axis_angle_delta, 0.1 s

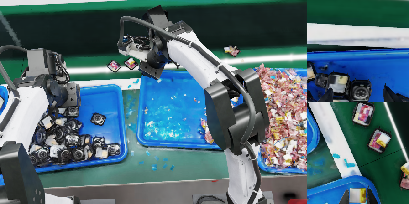R 426 14 71, 16 37 -91, 92 -40 0, 20. L 343 253 69, 33 2 -94, 5 -100 0, 60. Camera 1 -5 828, 39 0 -92, -4 -100 -2

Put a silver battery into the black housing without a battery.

right position: 3.3 5.7 0.8; rotation: 0.18 0.14 -0.97 17.4; gripper: 0.9
left position: 0.0 0.0 0.0; rotation: -0.17 0.98 -0.12 0.1; gripper: 6.0
